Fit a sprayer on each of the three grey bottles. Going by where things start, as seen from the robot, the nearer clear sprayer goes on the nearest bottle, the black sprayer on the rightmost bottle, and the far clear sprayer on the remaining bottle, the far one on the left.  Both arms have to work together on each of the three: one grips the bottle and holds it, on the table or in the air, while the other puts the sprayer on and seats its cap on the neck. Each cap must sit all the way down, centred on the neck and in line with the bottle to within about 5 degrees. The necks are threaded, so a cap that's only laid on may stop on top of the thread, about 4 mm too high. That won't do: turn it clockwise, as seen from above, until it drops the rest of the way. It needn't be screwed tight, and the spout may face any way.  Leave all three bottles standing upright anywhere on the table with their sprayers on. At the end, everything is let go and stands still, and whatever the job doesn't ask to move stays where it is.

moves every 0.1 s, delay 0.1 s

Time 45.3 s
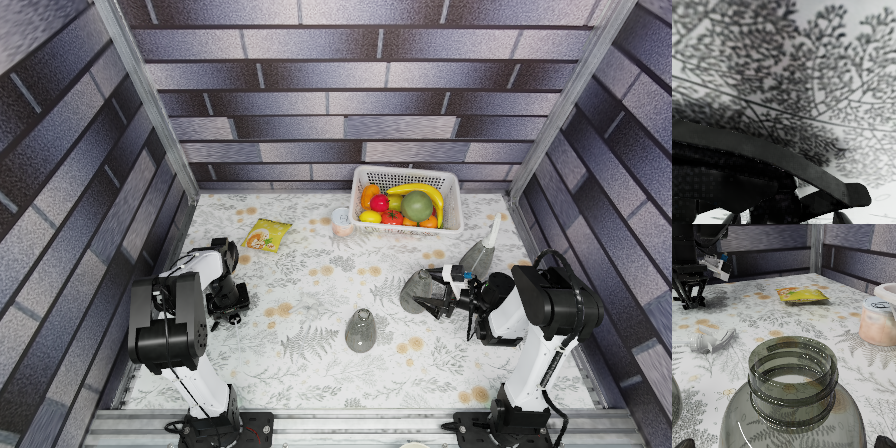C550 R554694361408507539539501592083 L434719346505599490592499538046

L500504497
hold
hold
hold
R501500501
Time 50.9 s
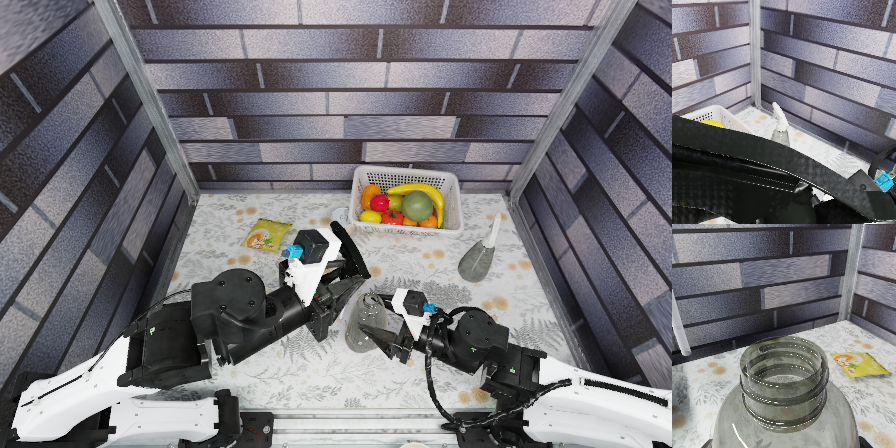C550 R515645320412508547547499588061 L511604317582514555556493418031

L509461496512505489490
L507465498510504489490
L506469499508503490490
L506472500507502491490
L504474500506502491490
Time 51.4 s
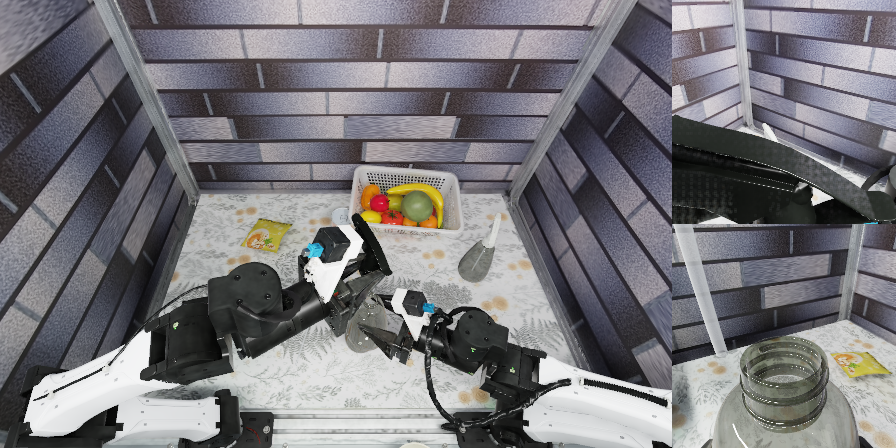C550 R515646320412508547547499588061 L518602317585510552553498415031

L503473500506502490490
L503473501506502490490
L502474500506502491490
L500476499506501492490
L498477498506501492490
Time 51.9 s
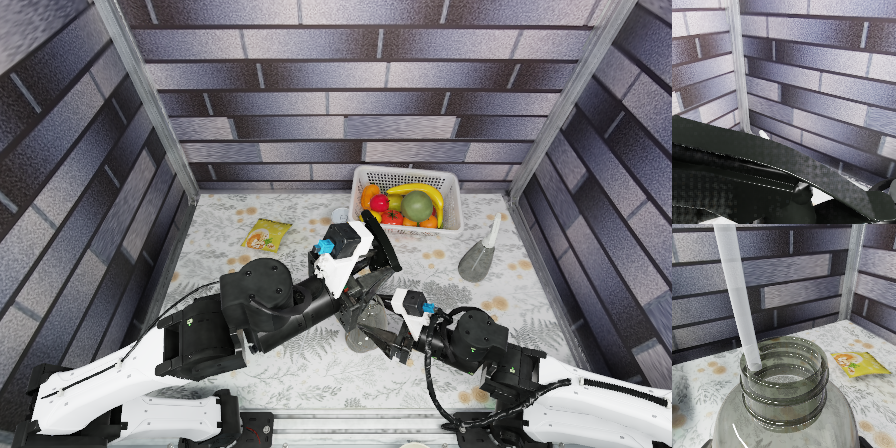C550 R515646320412508547547499588061 L521601318585508551552498414031

L496477498505501492490
L496478498505501493490
L496479498505501493490
L496481498504501494490
L495484498503500495490
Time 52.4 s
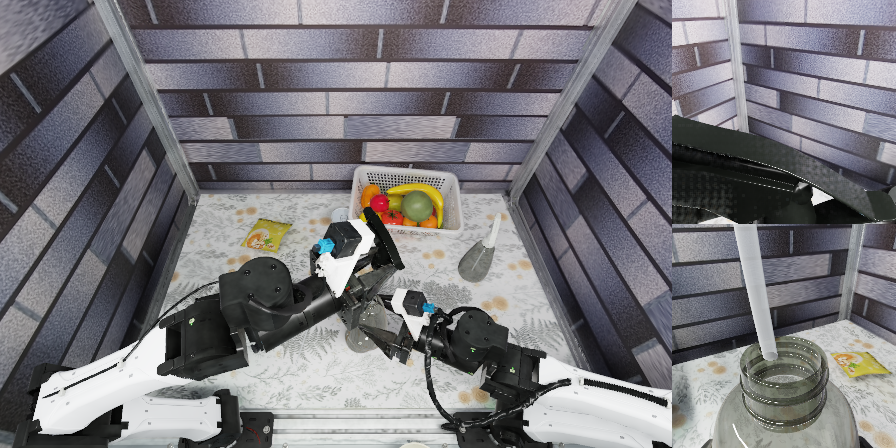C550 R515646320412508547547499588061 L521598318586504551551498414031

L496489499502500496490
L496492499
L498495499
hold
hold
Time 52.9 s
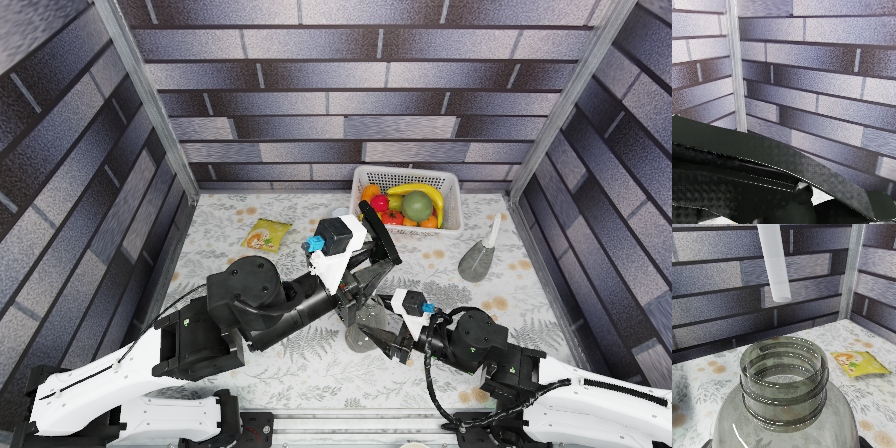C550 R515646320412509547547499588061 L520595318586499551551498414031

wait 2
L501502500
L501502501
L501502500
L500509501
L500516502499500502490
L501531504
L501541505
L501532504
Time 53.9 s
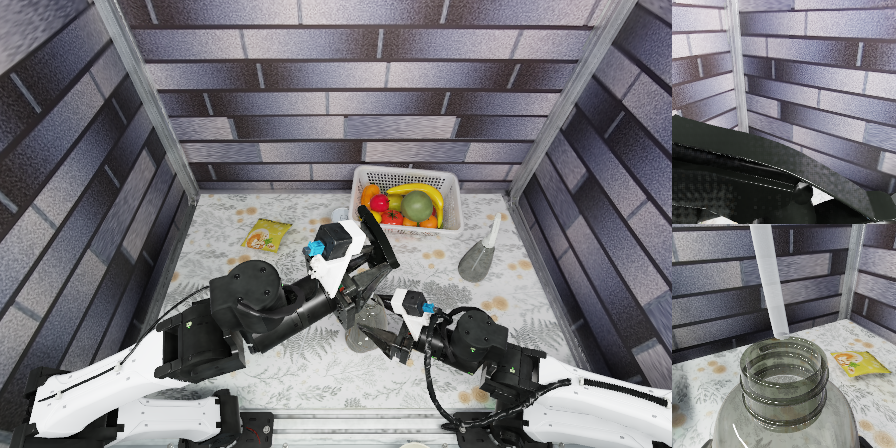C550 R515646320412509547547499588061 L520603319586502551551499414031

L501529503
L501525503501501496490
L500530503501501497490
L501527503
L501520502501501497490
